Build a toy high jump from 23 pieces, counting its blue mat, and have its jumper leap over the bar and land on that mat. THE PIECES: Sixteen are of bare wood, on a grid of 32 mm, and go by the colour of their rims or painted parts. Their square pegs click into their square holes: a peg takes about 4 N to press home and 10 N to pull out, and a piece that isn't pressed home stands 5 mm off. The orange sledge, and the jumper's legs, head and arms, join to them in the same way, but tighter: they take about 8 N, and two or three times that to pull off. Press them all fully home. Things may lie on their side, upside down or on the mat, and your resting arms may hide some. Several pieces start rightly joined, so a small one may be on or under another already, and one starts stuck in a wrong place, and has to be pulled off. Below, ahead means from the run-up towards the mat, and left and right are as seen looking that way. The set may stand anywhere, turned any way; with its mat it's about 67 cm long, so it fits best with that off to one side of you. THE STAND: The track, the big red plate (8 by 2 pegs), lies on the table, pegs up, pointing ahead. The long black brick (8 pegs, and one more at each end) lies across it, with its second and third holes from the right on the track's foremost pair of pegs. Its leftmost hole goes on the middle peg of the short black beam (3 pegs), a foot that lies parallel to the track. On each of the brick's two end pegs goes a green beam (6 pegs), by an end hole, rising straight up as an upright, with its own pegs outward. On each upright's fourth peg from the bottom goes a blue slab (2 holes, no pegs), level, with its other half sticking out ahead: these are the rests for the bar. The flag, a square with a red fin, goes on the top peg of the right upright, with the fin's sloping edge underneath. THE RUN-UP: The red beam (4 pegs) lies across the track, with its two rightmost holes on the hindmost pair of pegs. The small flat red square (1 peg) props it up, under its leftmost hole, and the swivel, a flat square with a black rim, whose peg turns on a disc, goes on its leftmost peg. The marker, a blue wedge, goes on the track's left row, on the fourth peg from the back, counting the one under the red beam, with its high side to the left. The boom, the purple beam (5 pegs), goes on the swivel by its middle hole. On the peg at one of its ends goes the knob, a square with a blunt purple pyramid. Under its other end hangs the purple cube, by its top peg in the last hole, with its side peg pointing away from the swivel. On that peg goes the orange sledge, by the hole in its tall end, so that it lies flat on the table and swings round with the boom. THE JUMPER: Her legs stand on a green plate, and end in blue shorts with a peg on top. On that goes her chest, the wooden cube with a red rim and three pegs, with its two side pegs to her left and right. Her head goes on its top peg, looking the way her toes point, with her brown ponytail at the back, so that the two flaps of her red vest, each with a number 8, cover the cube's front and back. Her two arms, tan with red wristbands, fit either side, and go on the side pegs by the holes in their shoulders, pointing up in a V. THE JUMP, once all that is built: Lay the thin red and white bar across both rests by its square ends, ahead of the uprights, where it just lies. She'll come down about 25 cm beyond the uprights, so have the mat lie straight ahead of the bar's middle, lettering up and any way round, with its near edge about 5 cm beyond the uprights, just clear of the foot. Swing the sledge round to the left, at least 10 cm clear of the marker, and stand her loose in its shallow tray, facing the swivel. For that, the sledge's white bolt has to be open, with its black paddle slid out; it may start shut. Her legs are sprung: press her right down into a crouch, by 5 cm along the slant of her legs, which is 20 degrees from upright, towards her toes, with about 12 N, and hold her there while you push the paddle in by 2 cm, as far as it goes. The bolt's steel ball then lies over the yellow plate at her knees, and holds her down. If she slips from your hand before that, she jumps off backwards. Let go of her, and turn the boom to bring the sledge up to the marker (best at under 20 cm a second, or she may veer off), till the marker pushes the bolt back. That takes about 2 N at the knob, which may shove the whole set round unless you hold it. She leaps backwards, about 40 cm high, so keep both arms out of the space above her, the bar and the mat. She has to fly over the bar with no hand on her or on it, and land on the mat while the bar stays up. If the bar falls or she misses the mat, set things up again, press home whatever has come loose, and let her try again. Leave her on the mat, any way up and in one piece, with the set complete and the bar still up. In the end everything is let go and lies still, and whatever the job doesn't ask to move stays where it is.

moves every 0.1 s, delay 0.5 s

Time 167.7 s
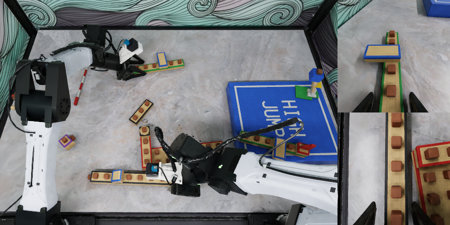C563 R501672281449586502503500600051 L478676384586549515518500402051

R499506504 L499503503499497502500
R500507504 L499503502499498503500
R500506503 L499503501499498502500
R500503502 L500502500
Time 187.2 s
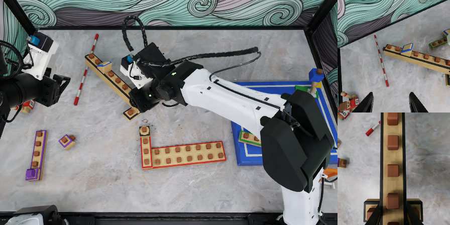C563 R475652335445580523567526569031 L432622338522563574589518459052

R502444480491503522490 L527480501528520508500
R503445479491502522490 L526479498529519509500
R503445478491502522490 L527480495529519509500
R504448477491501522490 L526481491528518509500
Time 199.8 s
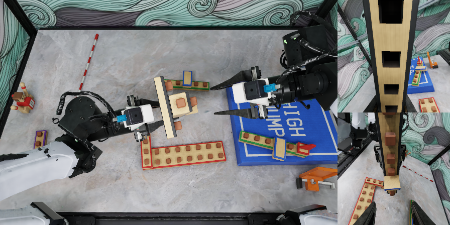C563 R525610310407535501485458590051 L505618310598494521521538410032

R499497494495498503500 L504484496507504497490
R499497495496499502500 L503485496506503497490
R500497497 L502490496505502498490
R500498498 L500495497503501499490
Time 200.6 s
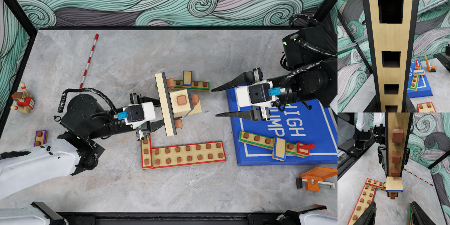C563 R525609309406533497483457589051 L507616309598492517519538409032

L499498501
hold
hold
hold
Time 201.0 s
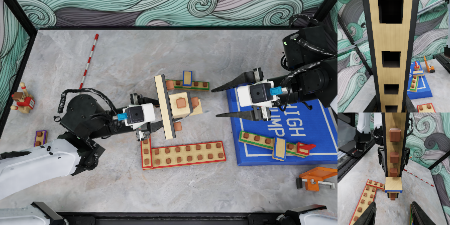C563 R525609308405532497483458589051 L507615308598491515518539410032

hold
hold
hold
R495503501
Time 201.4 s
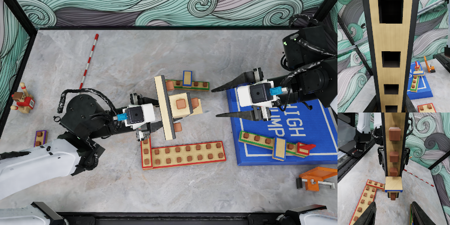C563 R525609308405532497483458589051 L507615308598491515518540410031

R489505502499502499500
R484507501
R482509500
R485507501
R488507504
R489506503
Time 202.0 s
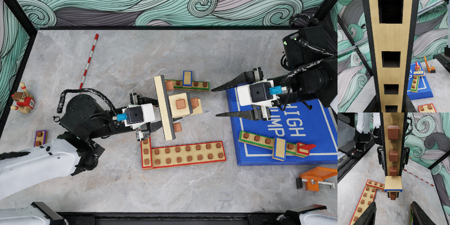C563 R524608309405532497483458589051 L507614308598491515518540410031

R489506502
R491506501
R491506501
R491506501
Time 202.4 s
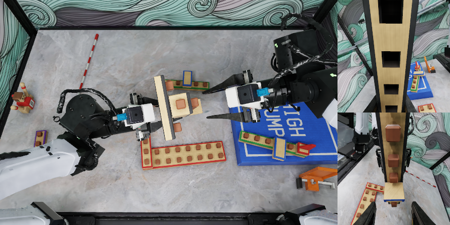C563 R520610308405532497484460590051 L507614308598491515518540410031

R492505500
R495504500
R497504500
R498504500
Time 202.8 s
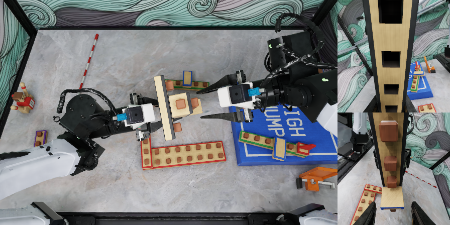C563 R517611309405532497484460590051 L507614308598491515518540410031

R498504499
R498503499
R499502500
hold
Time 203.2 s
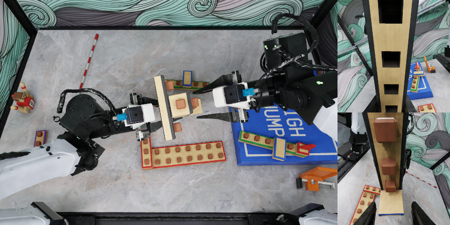C563 R515611309405532498484460590051 L507614308598491515518540410031

hold
hold
hold
R500500499500499500467
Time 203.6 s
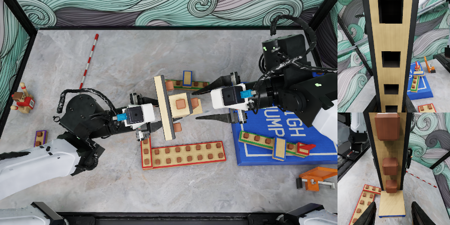C563 R515612309406533498484459590051 L507614308598491515518540410032

R500500499500499500467
R500500499500499500480
R500500500501499501488
R500500500501499501488
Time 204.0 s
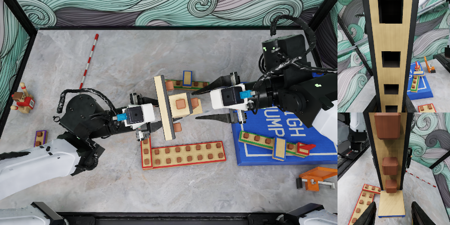C563 R515612309406533499485459590051 L507614308598491515518540410032

R500500500500499501488
hold
hold
hold
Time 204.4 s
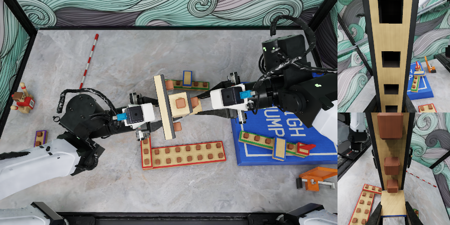C563 R515612309406533499484459590031 L507614309598490516518540410032

hold
R503501503500502499490 L498501501
R506503507500504498490 L496502503499499501490
R508504509500505497490 L495503503
R509504511501506496490 L495504503499498501490
R511505512501507495490 L494505504
R513505514501509495490 L493505505
R514505515501509495490 L493505505499497501490
R515506516501509495490 L492505505498497501490
R516505516501509494490 L492505505498497501490
R518505516501509494490 L492505505498497501490
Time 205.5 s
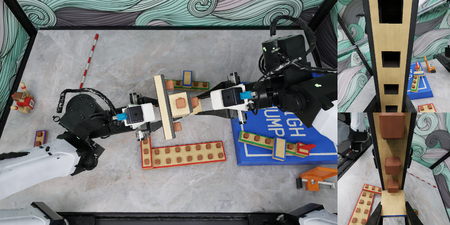C563 R515612309406533499484459590031 L507614308598491516518540410032

R518504515501509495490 L493504505499497500490
R518503515501508496490 L494504505
R516502513501506496490 L495503504499498500490
R515501510501505497490 L496502503
R514501511502505496490 L496503504
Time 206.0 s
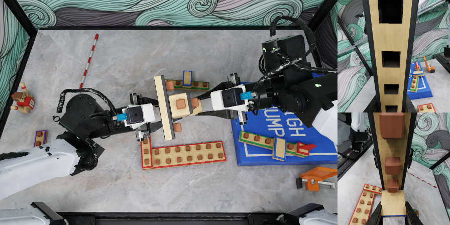C563 R515613308406533498484459590031 L507615308598491515517540410032

R513499509501504497490 L497502504500498500490
R511498507501503498490 L497500503
R510498506501503498490 L497501503500499500490
R510499506501503498490 L496501503
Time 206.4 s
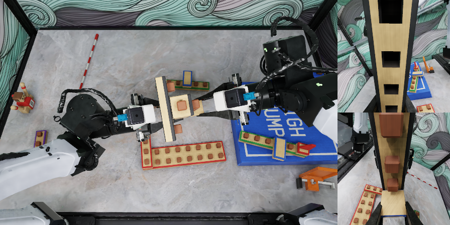C563 R515612308405532496483459590031 L507614307599491514516540410032

R509499506501503498490 L496501503
R509499507500503498490 L495502503
R509499507500504498490 L495502503
R509499507500504498490 L495502503
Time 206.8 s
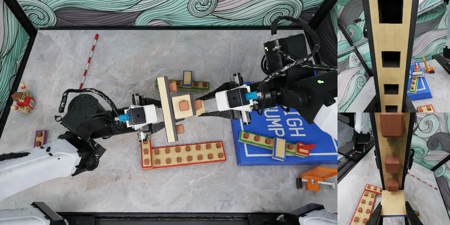C563 R516612308405532496482459589030 L508614307599491514517540410032

R509499506500504498490 L495501503
R509499506500504498490 L495502503
R509499507500504498490 L495502503
R509499507500504498490 L495502503
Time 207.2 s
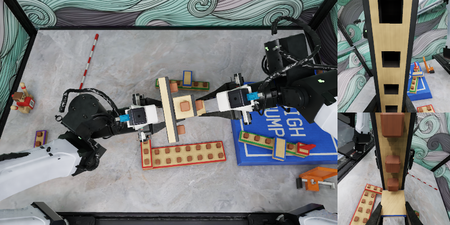C563 R516612308405532495481458589030 L508614307599491514517541410032

R509499507500504498490 L495502503
R509499507500504498490 L495502503
R509499507500504498490 L495502503
R509499507500504498490 L495502503
R508501508500505497490 L495502503
R508503509501505497490 L495503504499498501490
R511504512501507496490 L493504505
R514505515501509495490 L491505506498497501490
R516506516501510494490 L490506506498497501490
R519507518501511493490 L489507507498496502490
R519507519501512495490 L489508507498496502490
R520506520502512498490 L488508508498496502490
R521507520501510495490 L488508508498496501490
R521506519501507492490 L488507508498496501490
R522505520502510489490 L488505508498496500490
R524506519503513486490 L488505507498497500490
R524506517503516489490 L489507505498498501490
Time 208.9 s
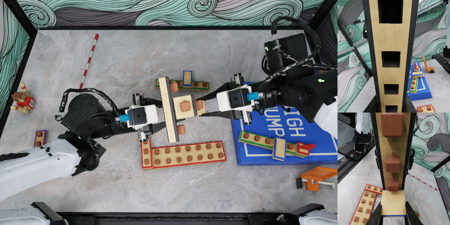C563 R516612308405531495481458589030 L508614307599492514516541410032

R524506518503519492490 L489507505498498501490
R522506517502516492490 L488508505498498501490
R520507518501512493490 L488508506498497501490
R521506521501511492490 L487508508498495501490
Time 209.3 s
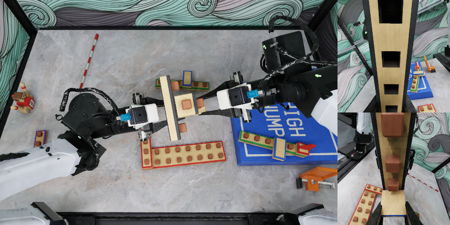C563 R516612309405531493480458589030 L508614308598492516517541410032

R522506521501511492490 L487508508497495501490
R522505518501510493490 L488507507498496501490
R522504516501509494490 L490506506498497500490
R520503513501507495490 L491505505498497500490
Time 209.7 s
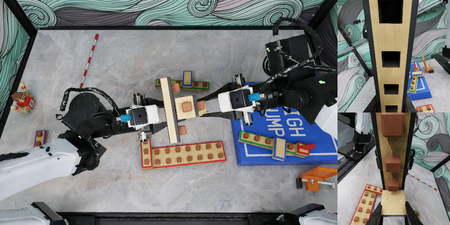C563 R517612307405531495482458589030 L509614307599492513516541410032

R519502511501506495490 L493504504499498500490
R518502509501505496490 L494503503
R517501506500504497490 L495502502499499500490
R515500504500503498490 L496502501499500500490
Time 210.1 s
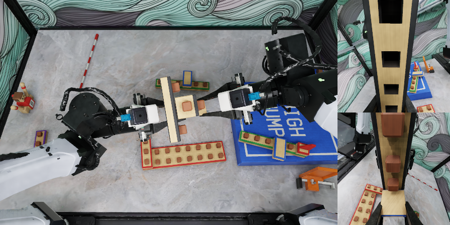C563 R517612308405531495481458589030 L509614307599492514516541410032

R513498502500502499490 L496501500
R512498502 L496501500
R512499502 L495501500
R512499503 L494501501
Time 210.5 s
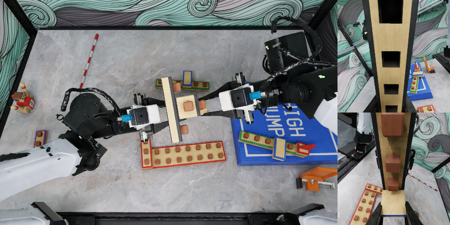C563 R517612308405531493480458588030 L509614307599492515517541410032

R511499503 L494501501
R511499503500503499490 L494501501
R511499503500503499490 L494501501
R511499503499503499490 L494501501
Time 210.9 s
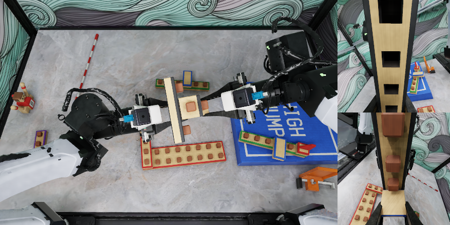C563 R518612308405531493480458588030 L510614307599492515517541410032

R511499503499503499490 L494501501
R511499503499503499490 L494501501
R511499503500503499490 L494501501
R511499503500503499490 L494501501
R511499503499503499490 L494501501
R511499503499503499490 L494501501
R510501507500504497490 L494503503
R509504510501506496490 L494505505499498501490
R513505514502508495490 L491506506498497501490
R517507517502510493490 L489508508498496502490
R520508519502512492490 L487509508497496502490
R523509521502513491490 L486510509497496502490
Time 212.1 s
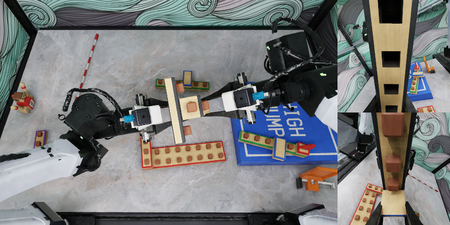C563 R518612308405531493479458588030 L510614307599492515517541411032

R523508522502514495490 L485511509497495502490
R524506523502514499490 L485511510497495502490
R525508521501510495490 L485511509497495502490
R526505520501506490490 L485508509498495501490
R528505521503510484490 L484506509498495500490
R530508520503515480490 L485508507498496501490
R530509518504520485490 L485510504497498502490
R530509519504524490490 L485512504497498502490
R527509518502520495490 L485512505496498502490
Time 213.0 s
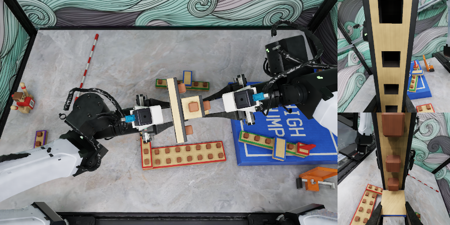C563 R518613308405529492480458589030 L510615308599494516517541410032

R522508521501514499490 L484513508496496502490
R522508524500508494490 L483512511496494501490
R523508522500504490490 L483510511496494501490
R512508510500502486490 L494506501498498500490
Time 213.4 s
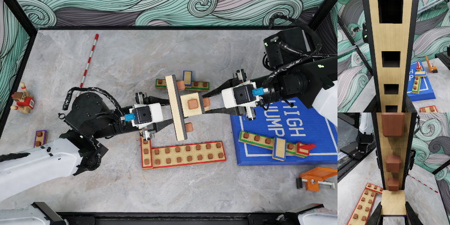C563 R518612309405531492478457588030 L510613308598492516518542411032

R507507499500504483490 L500503496
R506505497501510490490 L501502497
R504499500503513497490 L502500498
R501497499501507501490 L502500498
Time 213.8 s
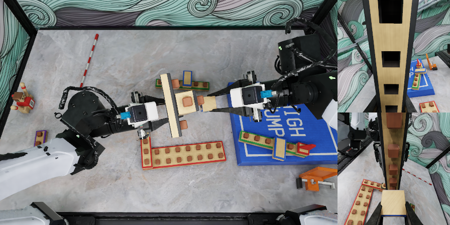C563 R524613313405531501487456589030 L506615311598494519520541411032

R497497503498500501490 L502500499
R498498506497498500490
R500498504
R501494497499497501490 L502501499
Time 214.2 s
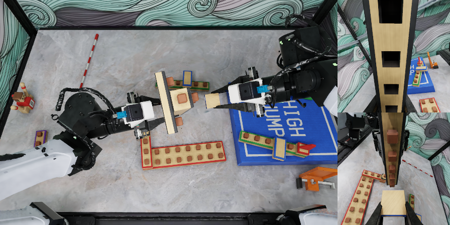C563 R526615314408540505486457589030 L505617311598495521521539410032

R500491494500496502490 L503500498
R497490492499495504490 L506498497500502500490
R496491491498494504490 L506496498
R495491491498494504490 L506495499501501500490
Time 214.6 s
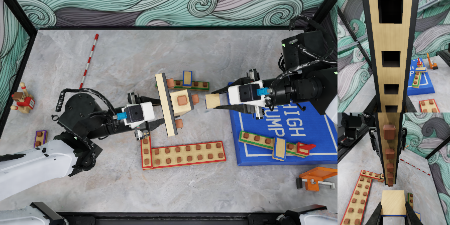C563 R526616314408539506488457589030 L505616310598494520521540411032

R496491492497495504490 L506494500501501499490
R495490491498495504490 L507493501502501499490
R494490490497495504490 L507491501
R494490491497495504490 L507491502502501499490
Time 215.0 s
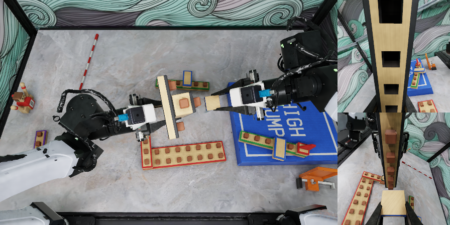C563 R525615312407537503485456589030 L506616309598494518519540410032

R495492493497496503490 L505492504
R496493496498497502490 L504493506
R497494497 L503495506
R498494498 L503495505
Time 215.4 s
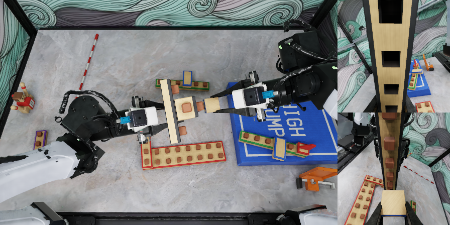C563 R525614311406534498482456588030 L508616307599494516517540410032

R498495498 L503496505
R498495498 L503496505
R498496498 L502497505
R499498499 L501500503
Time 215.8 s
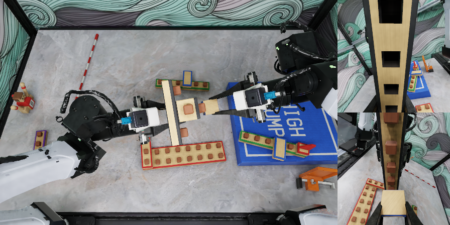C563 R524613309405531495481456588030 L509615306599493515516541410032

L500502502
L500503502
L500502501
hold
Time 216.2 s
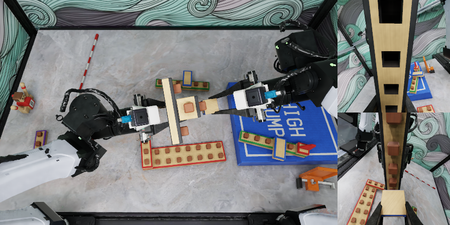C563 R523612309405531494480456588030 L509613307599492515517542411032

hold
hold
hold
R503500501 L495497501
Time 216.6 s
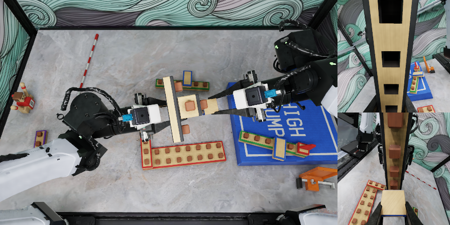C563 R523612309405531493480457588030 L509614307599492515516541410032

R506500501499501499490 L491495501501499499490
R508503502495501497490 L481491499500498499490
R509506503492502495490 L470487496501497499490
R506512503486503492490 L460486491500496499490
R502517502482504489490 L456491486498497500490
